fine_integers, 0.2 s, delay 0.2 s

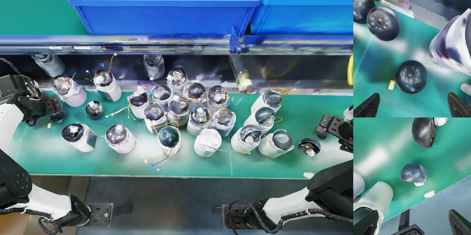R 254 -555 159, 5 -4 -100, -58 -81 0, 93. L 383 485 100, 40 19 -90, 41 -91 -1, 89. Camera 43 -33 825, 39 1 -92, 1 -100 0
25408,-55530,15879,29683,-9529,872,9322,38342,48500,9992,-28972,-6130,-6704,8918

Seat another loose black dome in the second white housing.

25406,-55530,15890,29677,-9521,888,9392,37631,48787,7974,-29064,-6539,-6164,8988
